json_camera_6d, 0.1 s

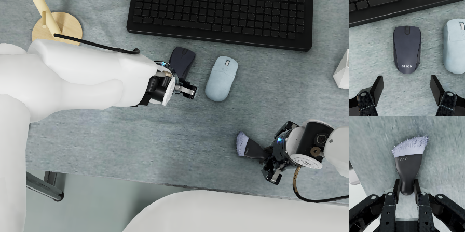R 205 90 982, -19 20 96, 41 -87 26, 28. L -9 -80 994, 16 -11 98, 93 34 -11, 74. Camera 981, 0 -29 -96
{"right": {"position": [0.205, 0.090, 0.982], "rotation": [-0.894, -0.442, -0.079, 0.409, -0.874, 0.264], "gripper": 0.028}, "left": {"position": [-0.009, -0.080, 0.994], "rotation": [0.325, -0.933, -0.157, 0.933, 0.344, -0.110], "gripper": 0.074}}

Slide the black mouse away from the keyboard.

{"right": {"position": [0.205, 0.090, 0.982], "rotation": [-0.894, -0.442, -0.078, 0.409, -0.873, 0.265], "gripper": 0.000}, "left": {"position": [0.002, -0.106, 1.007], "rotation": [0.326, -0.932, -0.160, 0.932, 0.345, -0.110], "gripper": 0.074}}
